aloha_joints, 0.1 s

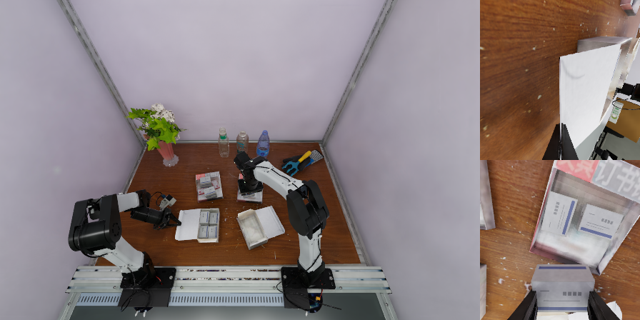R joints 35 112 89 -59 1 19, 340 -87 99, 14 6 -99, 25 -97 -2, 47. L joints 14 96 41 -52 48 21, 206 231 48, -1 -77 -64, 1 -64 77, 1. Camera -120 -47 889, 64 0 -77, 0 -100 0
[0.243, 1.670, 0.707, -0.901, 0.836, 0.366, 0.01, 0.614, 1.949, 1.561, -1.025, 0.016, 0.330, 0.52]

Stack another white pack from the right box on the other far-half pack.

[0.243, 1.670, 0.707, -0.901, 0.836, 0.366, 0.00, 0.687, 1.893, 1.526, -0.987, -0.008, 0.141, 0.31]
